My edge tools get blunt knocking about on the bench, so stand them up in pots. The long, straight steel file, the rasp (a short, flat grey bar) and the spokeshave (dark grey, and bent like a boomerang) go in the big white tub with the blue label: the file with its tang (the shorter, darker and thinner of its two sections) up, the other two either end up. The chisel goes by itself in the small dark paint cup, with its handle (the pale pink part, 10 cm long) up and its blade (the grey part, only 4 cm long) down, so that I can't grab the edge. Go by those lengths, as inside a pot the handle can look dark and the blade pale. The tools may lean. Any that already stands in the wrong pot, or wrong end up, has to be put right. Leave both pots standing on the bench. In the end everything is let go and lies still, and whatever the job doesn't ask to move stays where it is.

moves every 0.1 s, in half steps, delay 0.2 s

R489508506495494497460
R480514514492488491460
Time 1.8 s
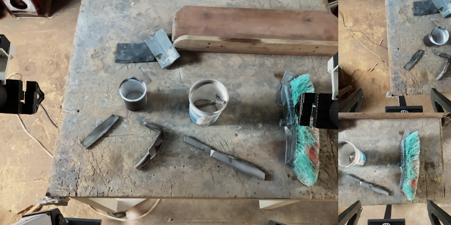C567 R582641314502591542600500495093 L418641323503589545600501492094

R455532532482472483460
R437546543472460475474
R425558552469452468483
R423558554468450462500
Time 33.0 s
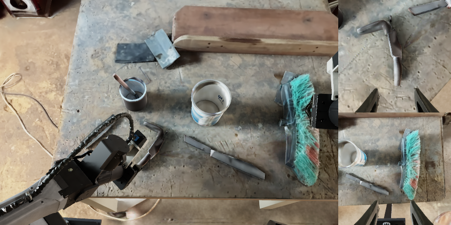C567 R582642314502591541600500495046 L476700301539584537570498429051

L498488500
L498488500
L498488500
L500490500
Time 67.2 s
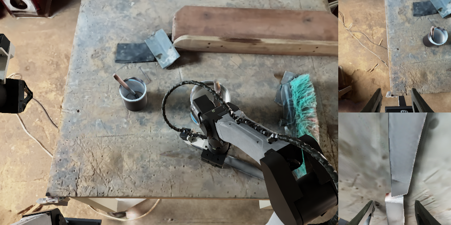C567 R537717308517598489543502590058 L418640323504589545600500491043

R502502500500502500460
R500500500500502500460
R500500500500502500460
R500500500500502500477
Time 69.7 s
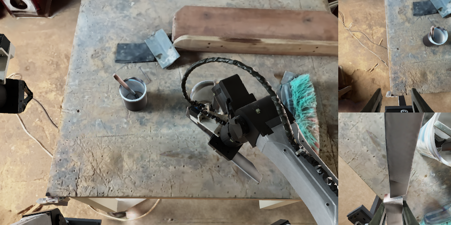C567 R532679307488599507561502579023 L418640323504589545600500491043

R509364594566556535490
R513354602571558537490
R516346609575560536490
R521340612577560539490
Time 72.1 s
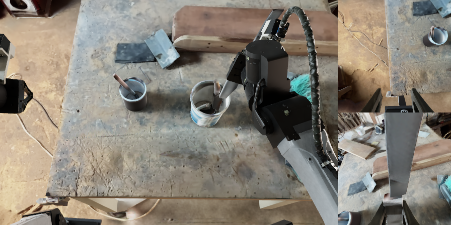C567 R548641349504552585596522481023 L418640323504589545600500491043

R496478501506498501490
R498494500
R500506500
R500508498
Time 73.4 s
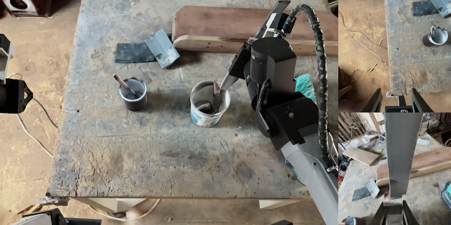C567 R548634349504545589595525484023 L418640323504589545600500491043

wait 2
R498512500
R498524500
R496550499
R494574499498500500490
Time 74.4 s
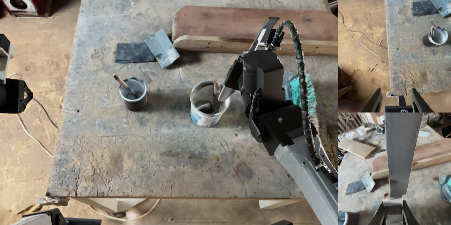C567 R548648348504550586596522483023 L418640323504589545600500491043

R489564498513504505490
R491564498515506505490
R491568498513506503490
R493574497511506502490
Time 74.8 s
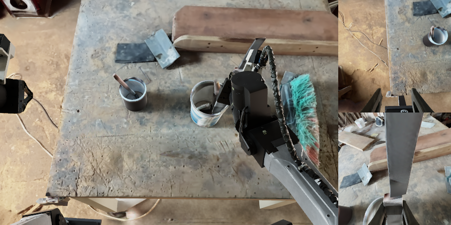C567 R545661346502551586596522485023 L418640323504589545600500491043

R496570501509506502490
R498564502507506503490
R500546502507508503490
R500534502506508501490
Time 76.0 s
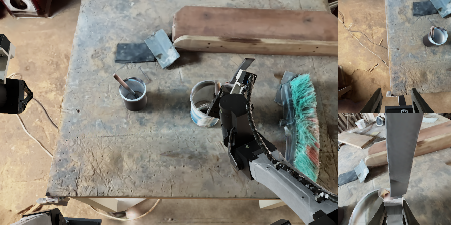C567 R542678345502546589596525485023 L418640323504589545600500491043

R506510499
R502500500
R500496502
hold
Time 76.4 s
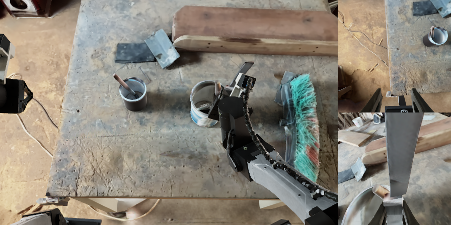C567 R543681344504547588596524483023 L418640323504589545600500491043

hold
R500500500500498500520
R500502500500498500520
R500502500500498500518
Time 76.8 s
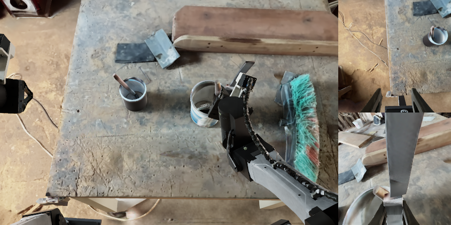C567 R543680345504546589595525483023 L418640323504589545600500491043

R503512493493498497500
R502518491491498496500
R502518491491498496500
R501514484491498496500
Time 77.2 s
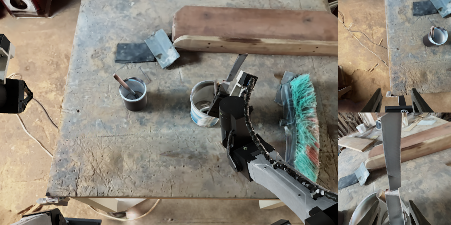C567 R543678346503543590595527484042 L418640323504589545600500491043

R499506476493498497500
R499492455
R497482437
R502472432497502495500
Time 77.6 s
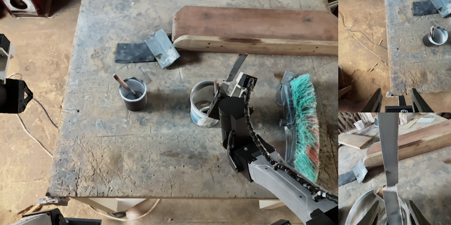C567 R543679344503545589595525484042 L418640323504589545600500491043

R511468436496506491500
R526482456487506486500
R535494472480506484500
R530502488479504486500
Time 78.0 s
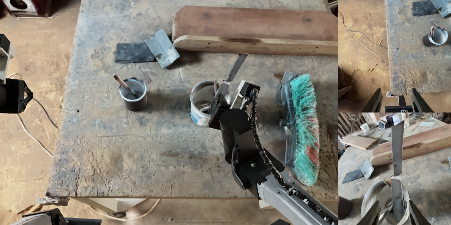C567 R542672335501543590596525487042 L418640323504589545600500491043

R524498495483502489500
R514498497489500494500
R508496498493498495500
R504492499
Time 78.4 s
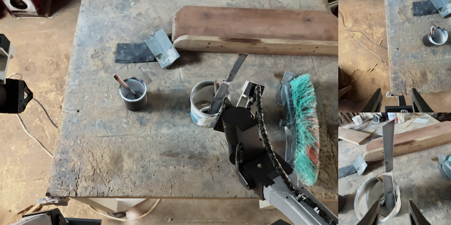C567 R545672332506550586597519483042 L418640323504589545600500491043

R502488502
R500486502
R501484504
R501486504
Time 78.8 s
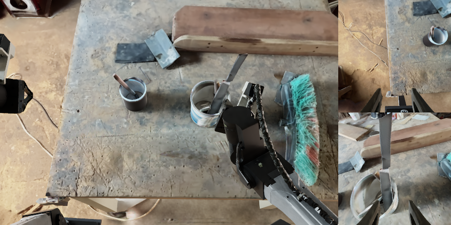C567 R546673332506553585597517483042 L418640323504589545600500491043

R500492502
hold
hold
hold
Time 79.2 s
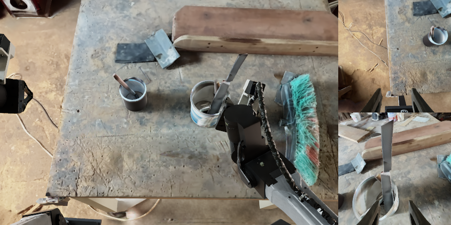C567 R546671332506552585597517483042 L418640323504589545600500491043

hold
hold
hold
hold
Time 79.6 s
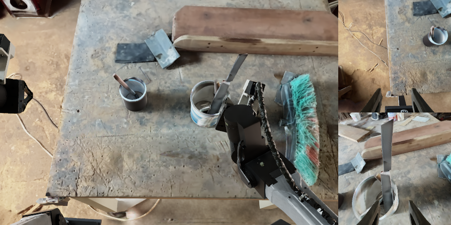C567 R546671332506552585597517483042 L418640323504589545600500491043

hold
hold
hold
hold
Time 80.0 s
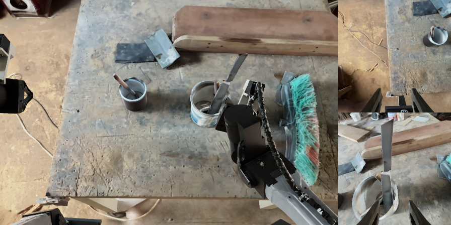C567 R546671332506552585597517483042 L418640323504589545600500491043

hold
hold
hold
hold
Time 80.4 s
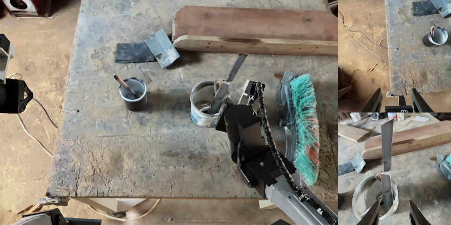C567 R546671332506552585597517483042 L418640323504589545600500491043

done
